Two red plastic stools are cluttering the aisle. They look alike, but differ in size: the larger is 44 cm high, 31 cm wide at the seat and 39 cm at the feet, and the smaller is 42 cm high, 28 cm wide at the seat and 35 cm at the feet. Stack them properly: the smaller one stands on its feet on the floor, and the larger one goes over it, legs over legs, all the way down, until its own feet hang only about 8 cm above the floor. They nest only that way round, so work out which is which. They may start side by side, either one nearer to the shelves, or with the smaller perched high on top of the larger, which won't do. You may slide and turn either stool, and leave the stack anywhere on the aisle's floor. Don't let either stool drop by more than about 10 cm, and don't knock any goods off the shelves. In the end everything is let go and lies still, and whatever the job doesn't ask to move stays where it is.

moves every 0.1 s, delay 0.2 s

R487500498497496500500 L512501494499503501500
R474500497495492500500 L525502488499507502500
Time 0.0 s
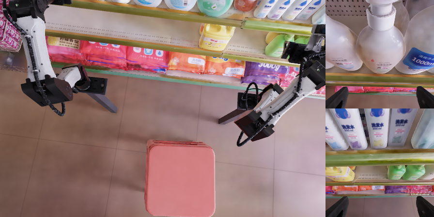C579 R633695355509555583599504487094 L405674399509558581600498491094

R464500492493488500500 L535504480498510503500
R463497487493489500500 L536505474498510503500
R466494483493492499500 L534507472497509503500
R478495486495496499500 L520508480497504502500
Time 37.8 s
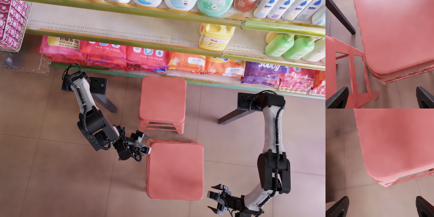C579 R566798189433574503529522593093 L483797256569572489471513405093

R500501502
R500501502
R500501502
R500501502
R501501502
R501501502
R501501502
R501501502
hold
R500511502 L499510500
R500521502 L499520500
R500535501 L498533500
R500542497498501499500 L498540500
R499533493496501499500 L500531498
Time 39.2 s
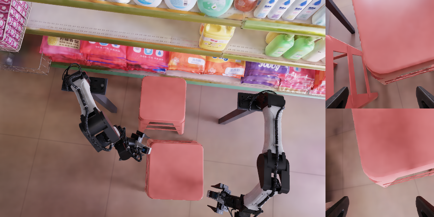C579 R566803191433574505528519594093 L482803256569572490471514405093

R499530490495501499500 L501530497
R499529486494501500500 L502530495497500499500
R498526485493501500500 L502527494497500499500
R495526491495501499500 L504526498
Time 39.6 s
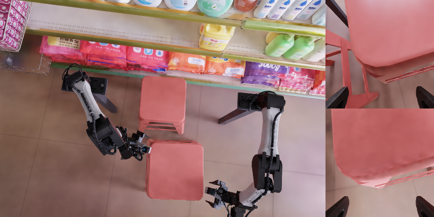C579 R566816191433574506528518594093 L482815256569572490471514405093

R492522494497501499500 L507521498
R489518491496501499500 L511518495
R491511492497501499500 L508512497
R490506495 L509506500
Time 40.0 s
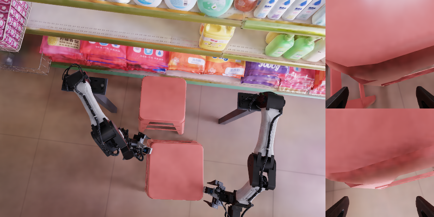C579 R565824190433574504529521594093 L483824255569572489471514405093

R489502495 L510503500
R489501496 L512502499
R488501497 L510503500
R491502497 L506504501
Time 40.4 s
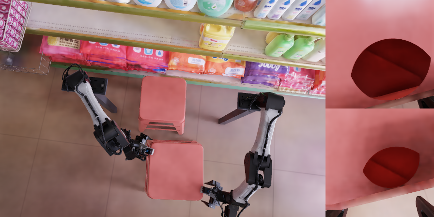C579 R562826190433574504529521593093 L487825254570571489472513405093

R492502496 L505505502501501503500
R492501495 L505505503501501503500
R492500494497499498500 L505505504501501503500
R493500494497500498500 L502506504502501503500
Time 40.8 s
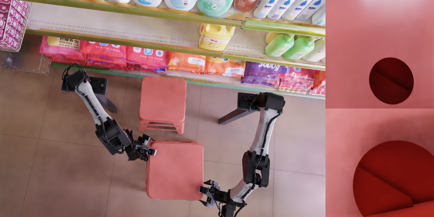C579 R559826191433574505529520594093 L490825253570570487471512405093

R495500494497500499500 L499506504502501503500
R498500494497500499500 L497506504502501503500
R499500494497500499500 L496506505502501503500
R499500494497500499500 L496506505502500503500
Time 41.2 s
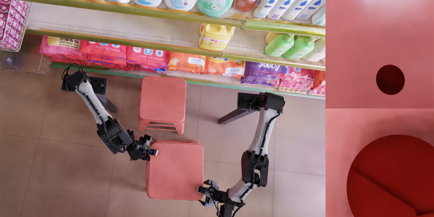C579 R558826191433574505529520594093 L491825253570570487471512405093

R499500494497500499500 L497505505502500503500
R499500494 L497504504502500503500
R499500495 L498503503
R499500496 L499502502
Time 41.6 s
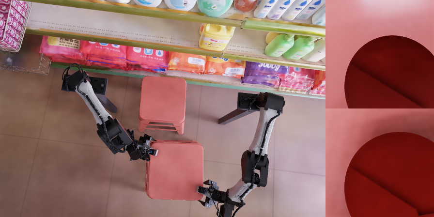C579 R558827190433574504529521593093 L491826253569571488470512405093

hold
hold
hold
hold
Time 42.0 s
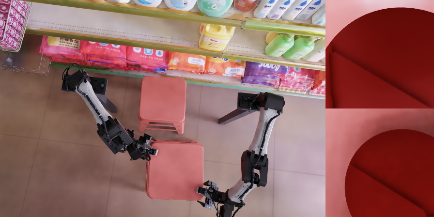C579 R557826189434575503529522593093 L491826254568572488470513405093

hold
R500499500500500500460 L500500500500500500460
R500499500500500500460 L500500500500500500460
R500500502501500500460 L500500499499501500460
R500500504502500500460 L499500497499501501460
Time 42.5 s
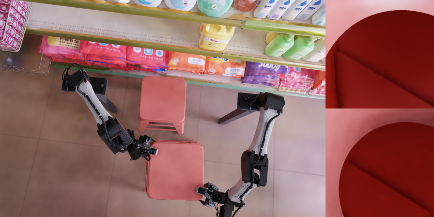C579 R557826188434575502529523593071 L491826255569572490471514405074

R500500504502500500460 L499500497499501501460
R500500504502500500460 L499500498
R500500504 L499500498
R500500504 L499500498
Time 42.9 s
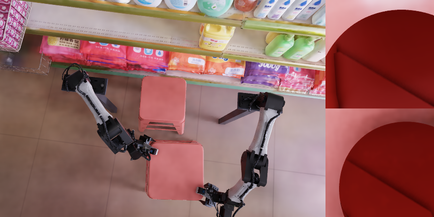C579 R557826189434575502529523593071 L491826255569572490471514405075

R500500504 L499500498
R500500503 L499500498
R500500503 L499500498
R500500503 L499500498
R500500503 L499500498
R500500503 L499500498
R500500503 L499500498
R500500503 L499500498
R500500503 L499500498
R500500503 L499500498
R500500503 L499500498
R500500503 L499500498
R500500503
R500500503 L499500498
R500500503
R500500503 L499500498
R500500503
R500500503 L499500498
R500500503
R500500503
R500500503
R500500503 L499500498
R500500503 L499500498
R500492503 L499491498
R501483503 L498483497499500500490
R501468502501498500490 L497466495499499500490
R501452498 L498450490499497499490
R501431491498496500490 L497433483497496499490
R501415481493495500490 L495425475494496500490
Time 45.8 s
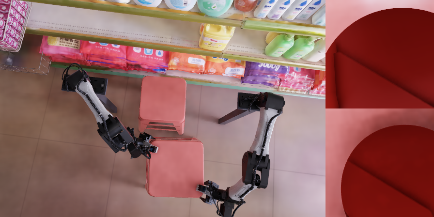C579 R558825196434575506527517595071 L490821260569572496474520406075

R499427473490497501490 L496443470491497501490
R497424472489497501490 L495441471490498501490
R496423478490497502490 L493437476491498501490
R495414488493497502490 L492423486493497501490
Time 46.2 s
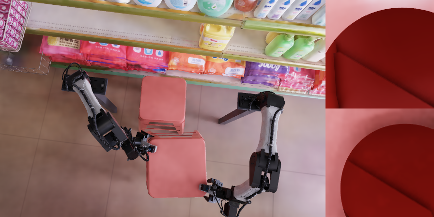C579 R559807196435576503524517596071 L489804258570572499477521405075

R495429483492498502490 L494440483493498500490
R494425481491499502490 L493440482492498500490
R494422485492499502490 L493436486492498500490
R493412492493498502490 L492423492494498500490
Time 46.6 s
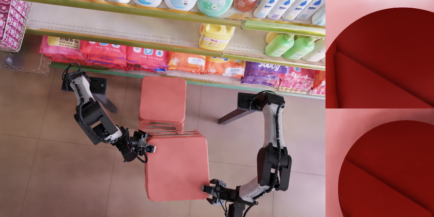C579 R559790198434575501521517596071 L488786259569573500479520404075

R494425488493499502490 L494439490493499499490
R495423488492499501490 L494438489493498499490
R494421491493499502490 L493435491493498499490
R493411497494498502490 L492423496494497499490
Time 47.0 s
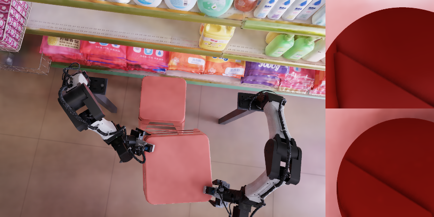C579 R558773199434575500520518596071 L487768259568573500479519404075

R494424494494499502490 L493438494494498499490
R495421494493499502490 L493437494494497498490
R495421496494498502490 L493434494494497498490
R494411498494498502490 L492422496495497499490
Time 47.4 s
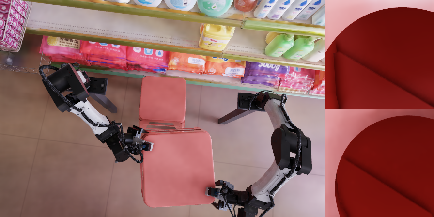C579 R557756201434575499520518596071 L485751261568573500480519404075

R495421494493498503490 L494436493493497499490
R496419493492498503490 L494436492492497498490
R495419494492498503490 L494436492492497498490
R493413497492498503490 L493429496493497498490
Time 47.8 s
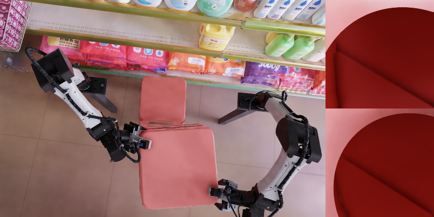C579 R557741204435576499518517597071 L484735263568574502481521404074

R494423495492499503490 L493441495492497498490
R494421498491499503490 L493441496492497498490
R492423505492499503490 L492441504492497498490
R491418514492499504490 L491436514492497498490
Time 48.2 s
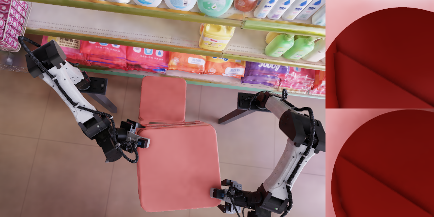C579 R556728205435576499517516597071 L483721264567574503481521404074

R492427511491500504490 L492447512492497498490
R492437518491500504490 L493457519492499498490
R491448522492501504490 L494467525492500498490
R489454528492502504490 L493471532492500498490
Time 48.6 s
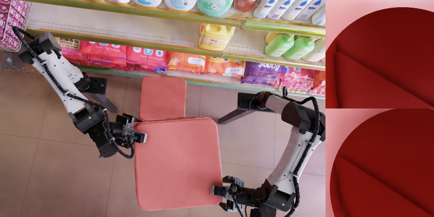C579 R555717211436576499517515597071 L481710269567574504481522404074

R487460533493502504490 L492477538493501498490
R488465534493502504490 L492482538493501498490
R488470533492502505490 L493487538492501498490
R490471518491501505490 L494490521491500499490
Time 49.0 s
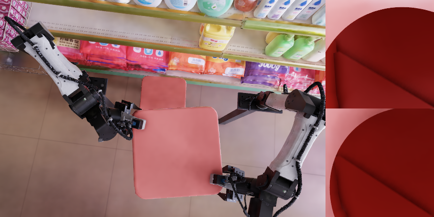C579 R552712223436577502519514597071 L481705283568573503479523405074

R490472516490502505490 L494491519490500499490
R488473517490502506490 L495492523490500500490
R487475526491503506490 L493493532491501500490
R485475531492503505490 L492493536491501499490
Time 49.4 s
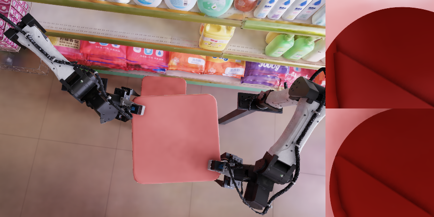C579 R551712233436577503521514597071 L480704294568574502478523405074

R485475530492502505490 L492495536491501499490
R485478529492502505490 L492496534491501499490
R486479530493502506490 L492496534492501500490
R485480530493502506490 L492496534492501500490
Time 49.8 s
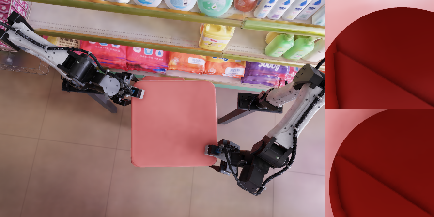C579 R548711246436577504523515596071 L479704309568573500475522406074

R485481529493502506490 L492497533493501500490
R484482529494502506490 L491497533493502500490
R483483529494503506490 L491497533493502500490
R483483527494503506490 L491497531493502500490
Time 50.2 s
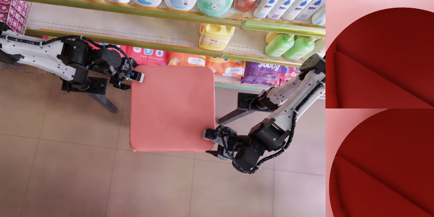C579 R546711259436577505526515596071 L479704323568574498473522406074

R483483528494502506490 L490497530493501500490
R484484526494502506490 L491498529492501501490
R484484524494502506490 L492497525492501501490
R487483513495501507490 L494495513492501501490
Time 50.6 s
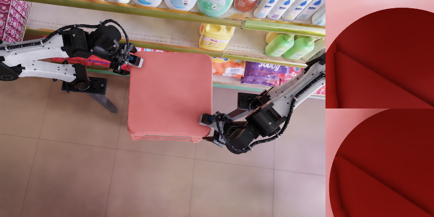C579 R543711271437577507528515595071 L478705338568573496471522407074

R487483510495501507490 L495492509493500500490
R488483508495501507490 L495491508493500501490
R487482509495501507490 L495490508493500501490
R488482507495501508490 L495489506493500501490
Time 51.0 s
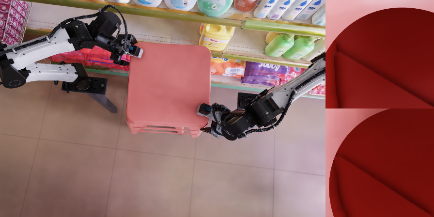C579 R542712278438578507530515594071 L477706345569573495469522407074

R488482504495500508490 L494490502493499501490
R488482502495500508490 L494490499492499501490
R488481500495500508490 L494490498492499501490
R488481500495501508490 L495490498492499501490
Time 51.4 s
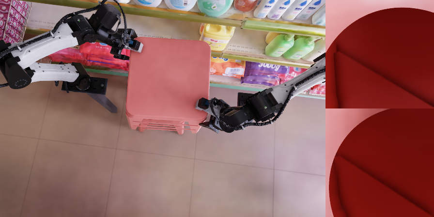C579 R541712282438578509531514594071 L477706350569572495469523408074

R489482500495501508490 L495490498492499501490
R489482500495500508490 L495489497492499501490
R490481498494500508490 L495489494492499502490
R490481495494500508490 L495489491492499502490
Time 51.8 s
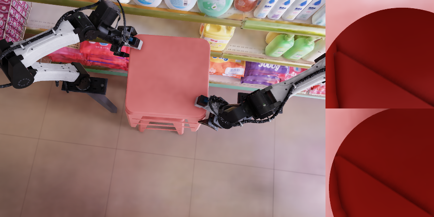C579 R541712285438578509531514594071 L477706353569572494468523408074

R490481493494500508490 L496490489492499502490
R490482492494500508490 L496490489492499501490
R490482492494500508490 L496491489492498501490
R491482493495500508490 L496492489492499501490
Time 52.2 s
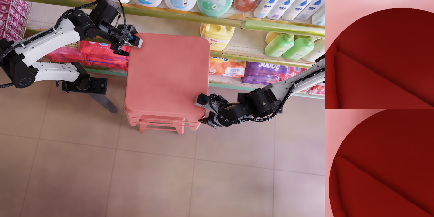C579 R541712285438578509531514594071 L477706354568573494468523408074

R492484494495500507490 L497494491493499500490
R493486495496500506490 L498496492494499500490
R493488496497501505490 L499498494496499500490
R493490497498501504490 L500498496497499499490
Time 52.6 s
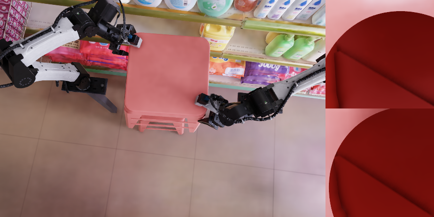C579 R540710284435576506530518594071 L476704352567574491468518407074

R494491499499501504490 L500498498
R494491500500501503490 L500497499
R495492500500501503490 L501497499
R495492501501501503490 L501498500
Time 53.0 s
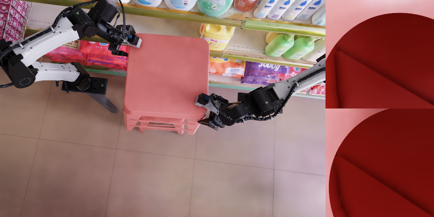C579 R540709283435576504530520593071 L475704351567574490468516407074

R495494502501502503490 L502498501
R496494502501502503490 L503499502
R496496502501502502490 L503499502
R496496502501502502490 L502499502
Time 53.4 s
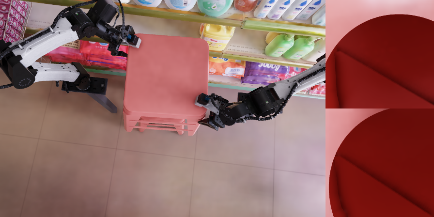C579 R540709283435576504529521593071 L475704351567574490468515406074

R496496503501502502490 L502500502
R496497503502502502490 L501500502
R496497503502502502490 L501501502
R496498503501502502490 L501501502
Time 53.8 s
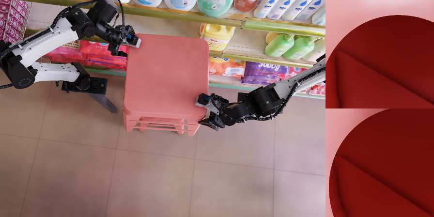C579 R540708283435576504529521593071 L475704351567573489468515406074

R496498503501502502490 L501501502
R496498503502501502490 L501501502
R496508504 L500511503
R496517504 L500520504
R495531506501501501490 L499534505
R495541507501501501490 L497544507
R495537507 L497540507501501500490
R495538508500500500490 L497541508
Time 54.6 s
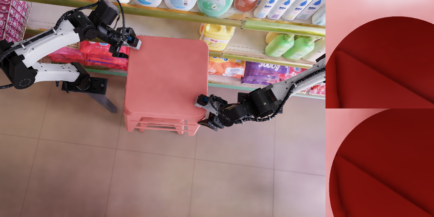C579 R540715283436576504530520593071 L475711351568572489469515406074

R497541508 L497544508
R497540507499499499490 L496543507
R497541506 L496545505
R497542505 L496547505500501501490
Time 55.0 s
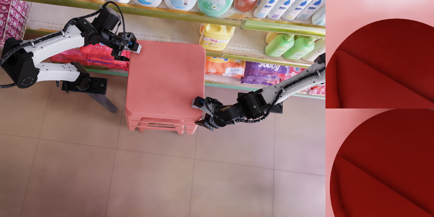C579 R539726285437577506531518593071 L475722354570571489468517407074

R498541504 L495547503
R497542504497499500490 L495548503
R497543504497499500490 L494548502
R498541504496498501490 L494547501498500502490
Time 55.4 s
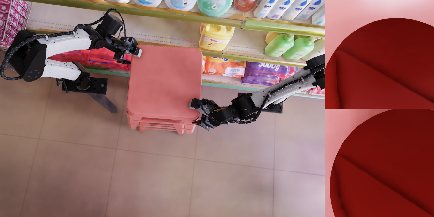C579 R538738286437578507532517593071 L475734355570570489468518407074

R498542504496498501490 L494547500
R499542504496498501490 L494548500
R499539503496498501490 L494544498
R500538503495498501490 L493545497
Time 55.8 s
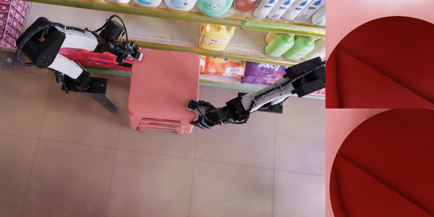C579 R537752288438578507533517593071 L474748357570571489468518407074

R500539503495497501490 L493546497497500501490
R500534503495497501490 L493542496497500501490
R501535502495497502490 L493542495497499501490
R502536502495497502490 L493543494497499501490
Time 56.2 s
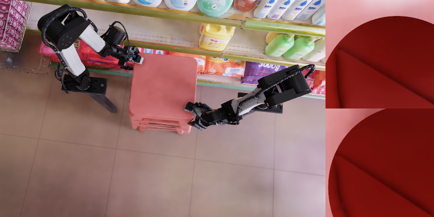C579 R536765289439579507533517593071 L474761359570571489467518407074

R502531500495497502490 L493538493497499501490
R502531500495497502490 L494539493497500501490
R503533500495497502490 L495540493497500501490
R502527499495498502490 L494535492496500501490
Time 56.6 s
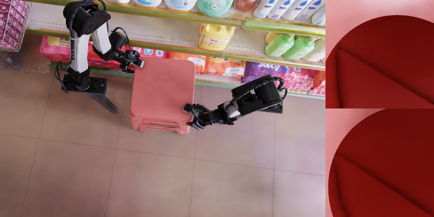C579 R537776290439579507533517593071 L474773360570570489468518407073

R501526497494497502490 L493535490496500501490
R501527497494497502490 L492535489496500501490
R501531497494497502490 L491540487495500502490
R501529496494497502490 L492538487496500502490
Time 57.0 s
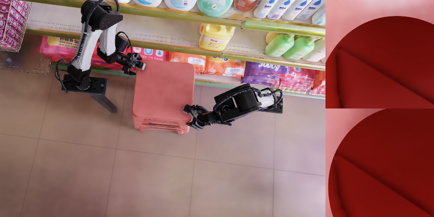C579 R537788291439579508533516593071 L475784361571570489468518407073

R502524496494497502490 L492532488496500502490
R502520497495497502490 L493527488497500501490
R503511497495497501490 L493519489497499501490
R504509498496497501490 L494516490
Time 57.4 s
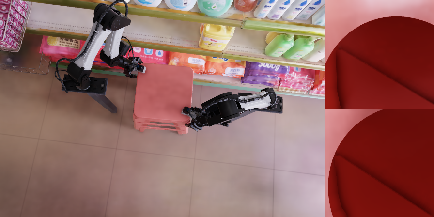C579 R537798291438578507533518593071 L474795361570570488468516407073

R504508499496497501490 L494514492
R504509500497497501490 L494514492
R504505500497497501490 L494511492
R504504500497497501490 L494509492
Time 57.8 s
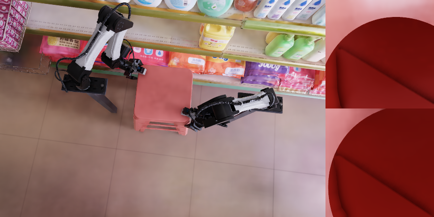C579 R537803290438578506533519592071 L474800360570570488468515407073

R505504500497498501490 L495509493
R505505500497498501490 L495511493
R505505500497498500490 L495511493
R504502500497498500490 L495509492
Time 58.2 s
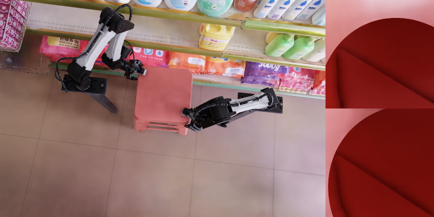C579 R537805290438578506533519593071 L474803360570570487468515406073

R504499500497497500490 L494505492
R504498500497497501490 L494504492
R504498499497497501490 L494504492
R504498500497498501490 L494504492
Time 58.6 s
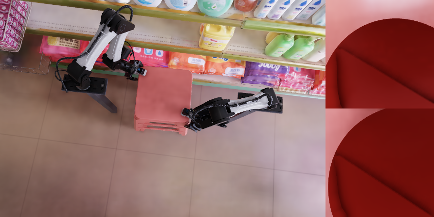C579 R537806290438578506533519593071 L474804360570570487468515406073

R504498500497498501490 L494504492
R504498500497498501490 L494504492
R504498500497498501490 L494504492
R504498500497498501490 L494504492
R504498500497498501524 L494504492499500501522
R504498500497498501524 L494504492499500501522
R504498499497498500521 L494504493500500501519
R510501489493494498500 L490508495506502504500
R508501489492494498500 L491508495507504504500
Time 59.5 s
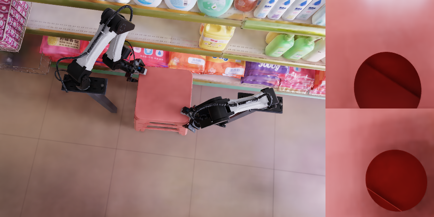C579 R536806293437576511535516592093 L475803360572568485472509404093

R507501488492494498500 L491507496508504504500
R513499488492495495500 L485506497508504505500
R518498488493495491500 L480505498508504507500
R529492488493495484500 L469500500508504510500
